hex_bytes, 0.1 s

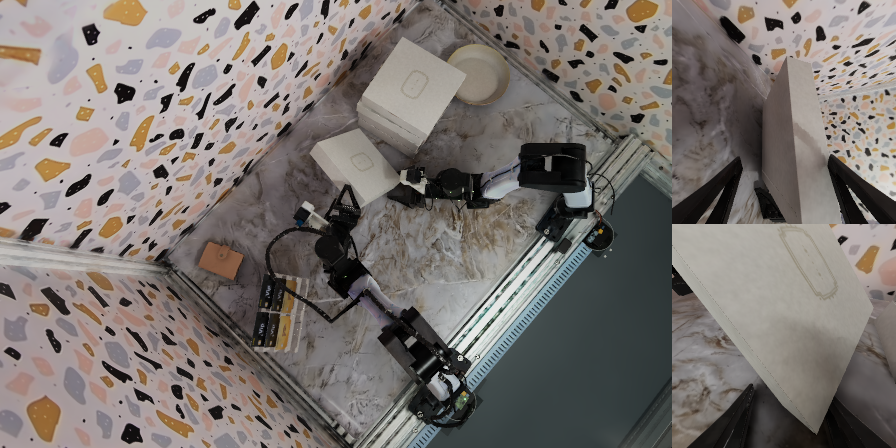R 165 1151 297, -93 34 15, 16 1 99, 66. L 16 1044 241, 10 21 97, 28 -94 17, 89. Camera 1164, 0 99 16, 100 0 0

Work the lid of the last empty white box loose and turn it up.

8008008008008008004CF83B8627F47C882781C0FE
